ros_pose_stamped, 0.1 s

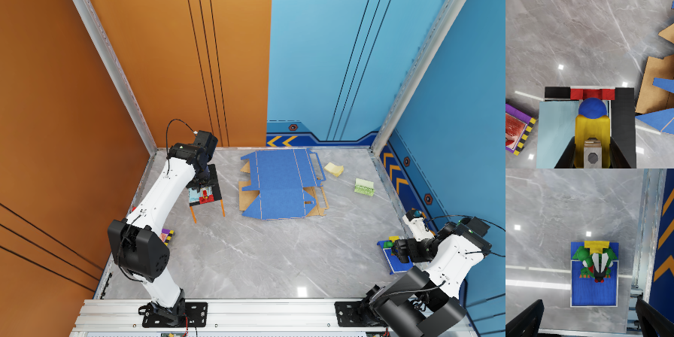R 164 -449 121, 39 0 -92, 10 -99 4, 92. L 365 231 215, 36 11 -93, 25 -97 -1, 28. Camera -135 49 875, 65 1 -76, 0 -100 -1
right_pose: {position: {x: 0.1639, y: -0.4485, z: 0.1206}, orientation: {x: 0.979, y: 0.051, z: 0.198, w: 0.009}}
right_gripper: {position: 0.0925}
left_pose: {position: {x: 0.3652, y: 0.2312, z: 0.2151}, orientation: {x: -0.974, y: -0.122, z: -0.187, w: 0.031}}
left_gripper: {position: 0.0278}

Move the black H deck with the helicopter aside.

right_pose: {position: {x: 0.1575, y: -0.4551, z: 0.0948}, orientation: {x: 0.980, y: 0.049, z: 0.191, w: -0.009}}
right_gripper: {position: 0.0934}
left_pose: {position: {x: 0.3974, y: 0.2534, z: 0.2178}, orientation: {x: -0.974, y: -0.104, z: -0.203, w: 0.012}}
left_gripper: {position: 0.0225}
